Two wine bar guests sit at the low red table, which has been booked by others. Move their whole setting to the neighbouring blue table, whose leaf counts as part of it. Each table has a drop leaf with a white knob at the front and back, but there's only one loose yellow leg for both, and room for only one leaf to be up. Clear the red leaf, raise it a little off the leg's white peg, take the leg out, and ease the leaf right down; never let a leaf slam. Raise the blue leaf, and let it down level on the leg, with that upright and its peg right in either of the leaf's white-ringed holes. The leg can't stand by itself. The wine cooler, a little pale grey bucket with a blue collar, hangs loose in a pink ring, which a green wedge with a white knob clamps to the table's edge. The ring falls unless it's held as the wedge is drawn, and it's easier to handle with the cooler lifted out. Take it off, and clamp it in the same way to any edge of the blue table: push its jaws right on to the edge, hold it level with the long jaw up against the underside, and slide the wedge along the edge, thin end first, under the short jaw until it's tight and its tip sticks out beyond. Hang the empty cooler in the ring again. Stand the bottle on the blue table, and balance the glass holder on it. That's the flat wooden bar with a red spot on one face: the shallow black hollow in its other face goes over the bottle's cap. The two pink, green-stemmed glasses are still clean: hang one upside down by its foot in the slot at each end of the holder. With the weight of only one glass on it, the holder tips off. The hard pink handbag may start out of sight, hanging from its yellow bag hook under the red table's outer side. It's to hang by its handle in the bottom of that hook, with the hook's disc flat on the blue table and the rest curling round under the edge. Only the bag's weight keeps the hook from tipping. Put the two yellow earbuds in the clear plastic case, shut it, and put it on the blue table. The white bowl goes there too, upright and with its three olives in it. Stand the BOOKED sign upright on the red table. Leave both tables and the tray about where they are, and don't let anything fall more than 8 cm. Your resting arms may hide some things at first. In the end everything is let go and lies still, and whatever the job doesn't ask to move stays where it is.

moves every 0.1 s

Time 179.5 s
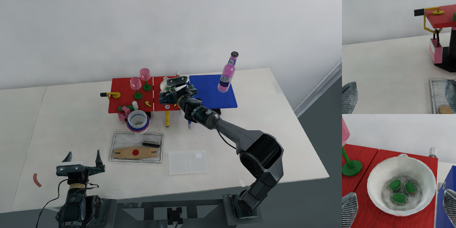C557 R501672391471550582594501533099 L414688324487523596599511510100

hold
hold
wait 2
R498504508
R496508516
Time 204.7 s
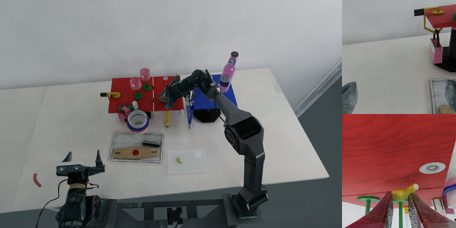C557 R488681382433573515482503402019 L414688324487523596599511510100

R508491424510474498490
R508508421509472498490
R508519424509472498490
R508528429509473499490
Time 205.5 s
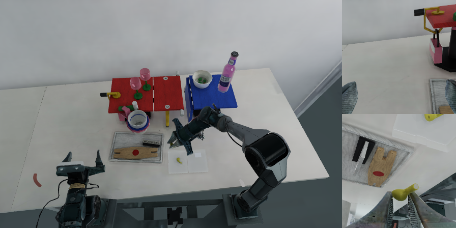C557 R499703334438576482538509408019 L414688324487523596599511510100

R509549459492490506490
R509546467491494505490
R509541473492497504490
R504532488496500504490
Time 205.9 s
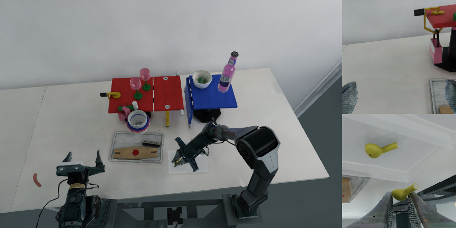C557 R504720320439572467546499411019 L414688324487523596599511510100

R500526498499501503490
R497520505501502503490
R496516508502502502490
R496508508502502502490
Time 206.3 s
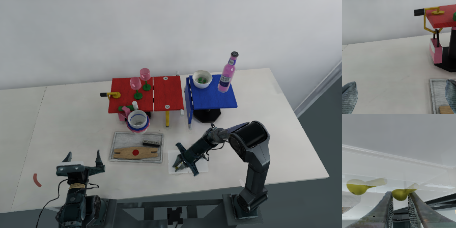C557 R504728319438571466547499412019 L414688324487523596599511510100

R496502508501502502490
R497499507
R497499507
R497499507
R498499507
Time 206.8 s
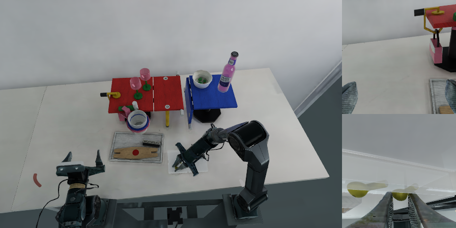C557 R504728319437570466547499411019 L414688324487523596599511510100

R498499506
R498499506
R498499505
R499500504
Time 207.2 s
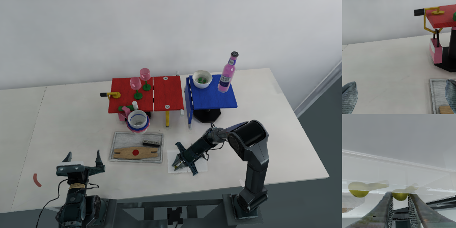C557 R504728320436570467546499411019 L414688324487523596599511510100

R500500502
hold
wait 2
R500500500500500500514 L511505505497505496500
R500499500500500500509 L521510510493510492500
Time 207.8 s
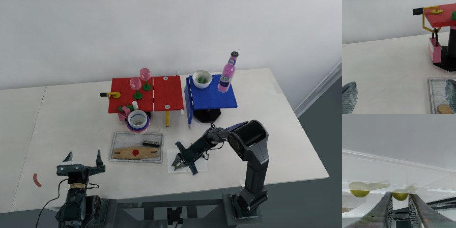C557 R504728320436570468545500411024 L416689324490525596599510508100

R500499500500500500507 L538518515488516486500
L549522518485519482500
R506491501 L554524518484517481500
R513482505 L554524517484515482500
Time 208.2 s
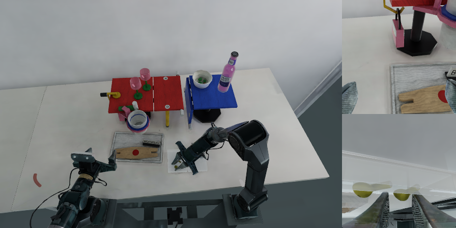C557 R505728321436570469545500410027 L431698329517542589599493485100

R519474507 L553523518485510487500
R521469505 L553521519487507491500
R528469503506496500500 L551521520491502498500
R535470503512493498500 L551524520494499502500
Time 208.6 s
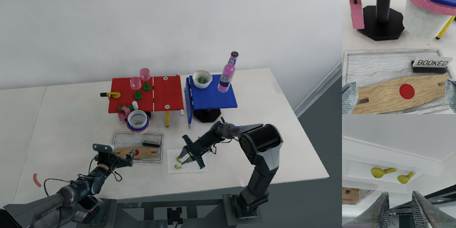C557 R512719326437572473545505411027 L450707334531555578595479477100

R548470503521491495500 L551526520501496507500
R558471501526489492500 L552526519506494509500
R565471500531488488500 L547521517512493509500
R567471500533488485500 L541517515515492508500
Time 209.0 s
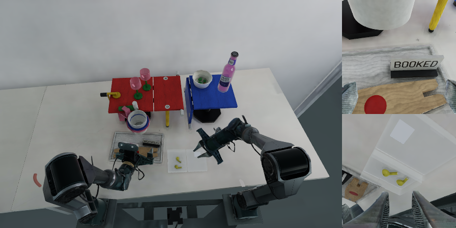C557 R531709331445583493553529421027 L467716340522554581597492478100

R568471501533489482500 L529513511515493506500
R567472501532491479500 L521510508513494504500
R566473501531493476500 L510505505509496502500
R565473500530495474500 L504502504505497501500
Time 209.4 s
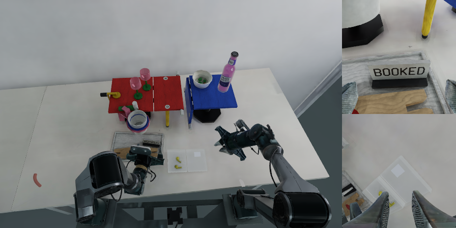C557 R553699334463590524567543440027 L475720342516545588598500482100

R565471499528496471500 L500500502502498500500
R564470500527498469500 L499500502
R564467500525500467500
R564466499524502465500
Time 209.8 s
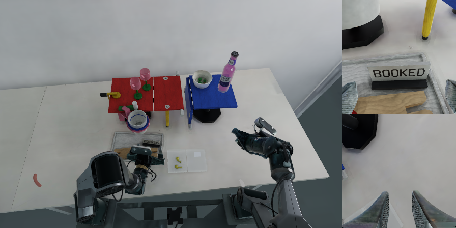C557 R573688335491585552580537453027 L475719343516544588598500482100

R564464497521503464500
R563463496519504463500
R557464495516505465500
R550466494513505467500
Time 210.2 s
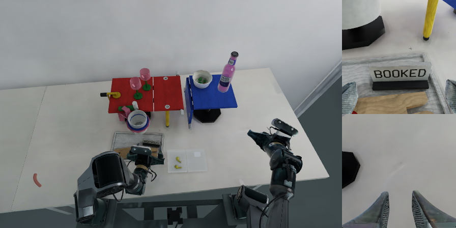C557 R593676335524568570588516454027 L475719343515544589599501483100

R538472494509504473500
R529478494506503479500
R516487496503502487500
R508493498501501493500
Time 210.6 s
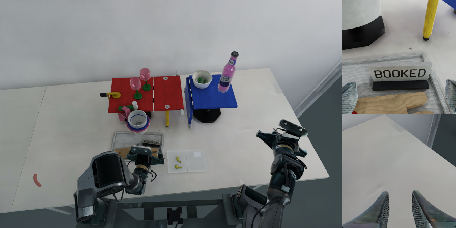C557 R602670334540556572587500451027 L475719343515544589599500483100

R502497499501500497500
hold
hold
hold
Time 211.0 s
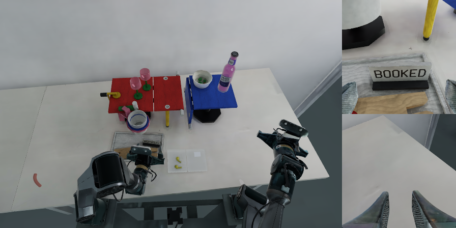C557 R602670333541556572587499451027 L475719343515544589599500483100

hold
hold
hold
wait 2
L501504509501499500500
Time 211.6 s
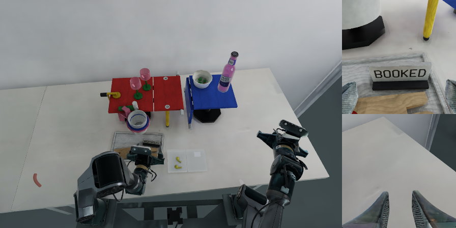C557 R602669333541555573588499452027 L475720343515544589599500483100

L503508518
L504510522
L506509523501500500500
L506508519
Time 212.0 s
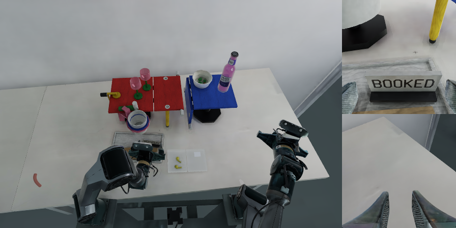C557 R602669333541555573588499452027 L475723350512543589599501486100

L505506516
L504504510
L503502505
L503500501
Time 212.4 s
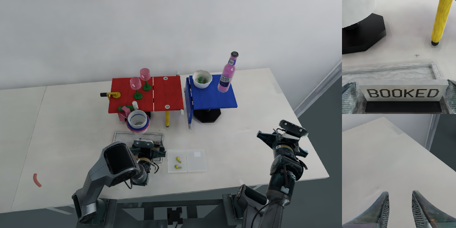C557 R602669333541555573588499452027 L476725353512543589599501486100

L502499501
L502499501
L502499500
hold
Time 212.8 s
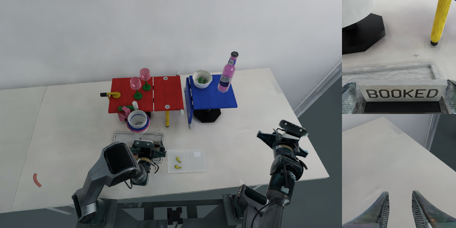C557 R602669333541555573588499452027 L476725353513543589599501485100

L501499500500501500472
L501500500500501500472
L500500500500500500485
L500500500500500499489
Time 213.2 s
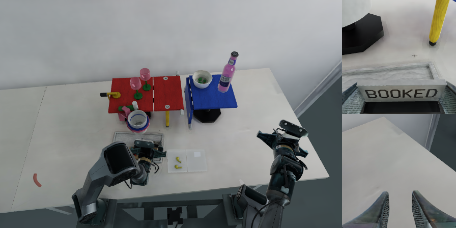C557 R602669333541555573588499452027 L476725353514543589599501485084

L500500500500500499489
L499500500500500500489
hold
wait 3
L499489496
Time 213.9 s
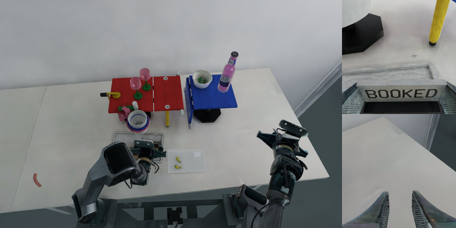C557 R602669333541555573588499452027 L476724353514543589599500485084

L498478492
L491472482498500501490
L482474473496499502490
L467483471492498504490
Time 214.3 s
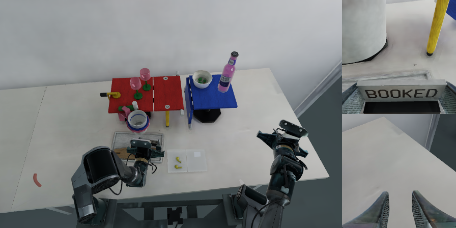C557 R602669333541555573588499452027 L473714348514542590599500485084

L455491472489498505490
L439492478488497507490
L427491482488496508490
L423481496494494509490
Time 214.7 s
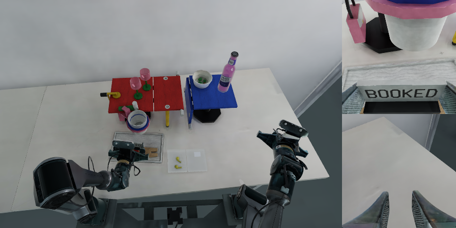C557 R602669333541555573588499452027 L453708342507551586599504489084

L425473506500493510490
L435461517505493509490
L444453524508493508490
L459444531508496505490
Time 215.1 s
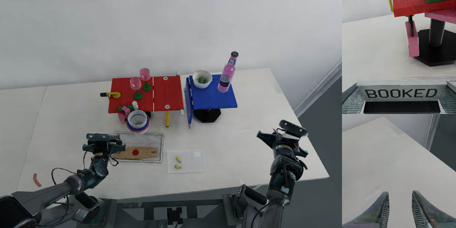C557 R602669333541555573588499452027 L429695347491546588599513503084

L472436538509499503490
L487434547508504501490
L496436552506508500490
L507446561503512499490
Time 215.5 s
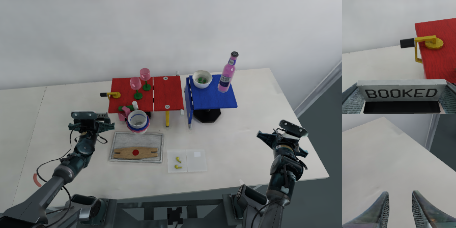C557 R602669333541555573588499452027 L422674363490537592599513505084

L515457567500516499490
L525475573497520498490
L532487576495523498490
L540504574495525496490
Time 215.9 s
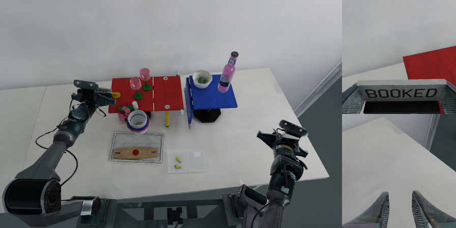C557 R602669333541555573588499452027 L426666388507540591598512487084

L545514569495527494490
L545519557496526492490
L543519547496524491490
L536518530498519492490
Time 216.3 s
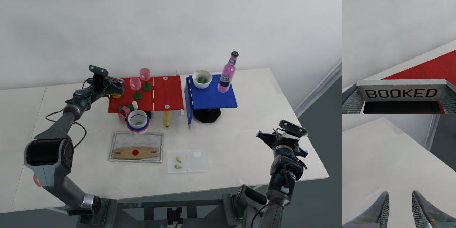C557 R602669333541555573588499452027 L437675407530545584593505464084

L528516519499514493490
L518513509501509496490
L512510504501505496490
L509502502502504497490
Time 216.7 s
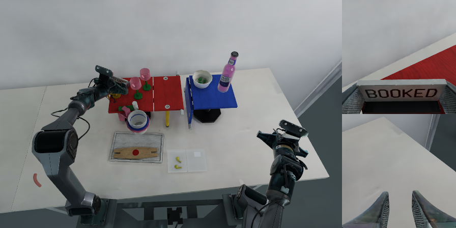C557 R602669333541555573588499452027 L440680411537545581590502457084

L508500500501503497490
L508500499500503497490
L508500498500503497490
L508499498500503497490
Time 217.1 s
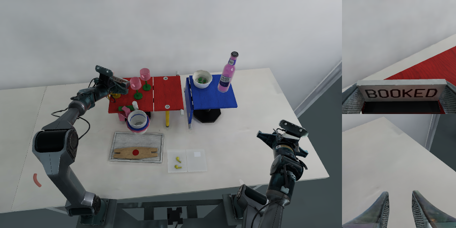C557 R602669333541555573588499452027 L441681411537544582590502457084

L508500498500503497490
L506500498500503498490
L504499499
L503499499
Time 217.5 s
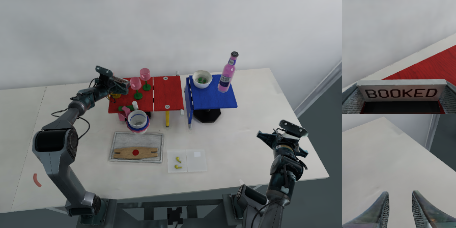C557 R602669333541555573588499452027 L441681411540543581590501456084

L502499499
hold
hold
hold
R500500500500500500509 L500500500500500500517
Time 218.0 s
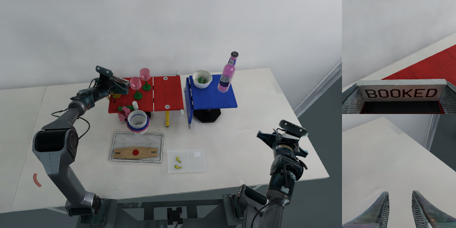C557 R602669333541555573588499452029 L442681411540543581589500455086

R500500500500500500509 L500500500500500500517
R500500500500500500506 L500500500500500500512
hold
L495494492
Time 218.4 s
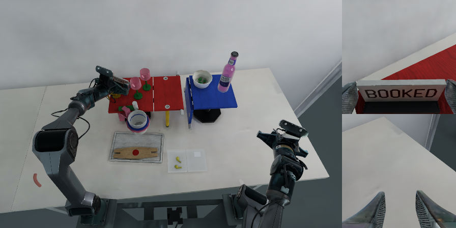C557 R602669333541555573588499452036 L442681411540543581589500455099

L491489484
L487483476
L484478473
L483474469502496501500
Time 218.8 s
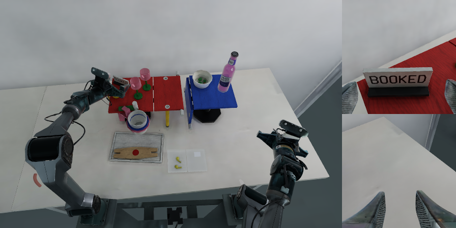C557 R602669333541555573588499452036 L439676403541543580589500455099

L484471465502494501500
L494467457504491501500
L502464451505488500500
L525469453506489500500
